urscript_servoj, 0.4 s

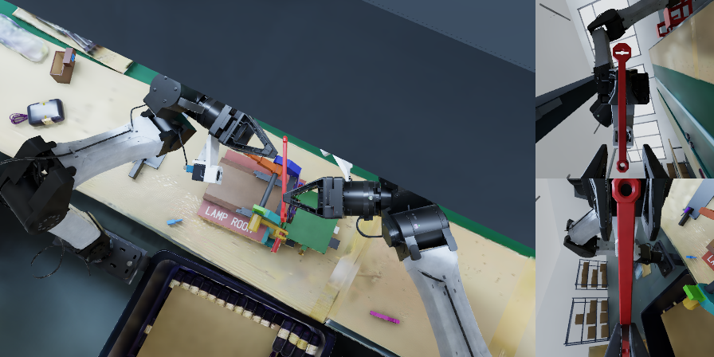R joints 40 104 100 -36 -68 41, 234 17 331, -38 89 -23, 27 -13 -95, 8. L joints -22 94 59 58 77 84, 290 89 334, -17 -98 9, 26 -13 -96, 34. Camera 64 -26 1053, 24 12 -96, 45 -89 0
servoj([0.6992, 1.8213, 1.7463, -0.6234, -1.1945, 0.7092]) # right
rq_move(233) # right
servoj([-0.3885, 1.6425, 1.0369, 1.0076, 1.3374, 1.4638]) # left
rq_move(164) # left

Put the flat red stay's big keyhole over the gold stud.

rq_move(255) # right
servoj([-0.4573, 1.6391, 1.0896, 0.8418, 1.2663, 1.5682]) # left
rq_move(163) # left
